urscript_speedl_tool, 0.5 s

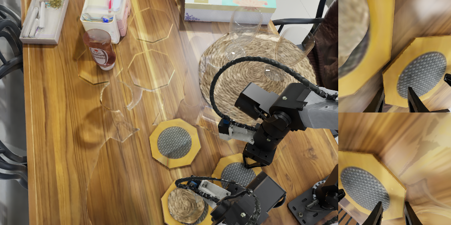R 214 695 164, -16 94 -29, 48 33 81, 33. L 157 694 66, 17 94 30, 48 -35 81, 34. Camera 714, 0 92 40, 100 0 0

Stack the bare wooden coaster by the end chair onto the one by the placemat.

speedl(in_tool([-0.001, -0.007, -0.004, -0.01, 0.01, 0.01]), a=5) # right
rq_move(166) # right
speedl(in_tool([-0.001, 0.009, -0.003, 0.01, 0.00, 0.01]), a=5) # left
rq_move(164) # left
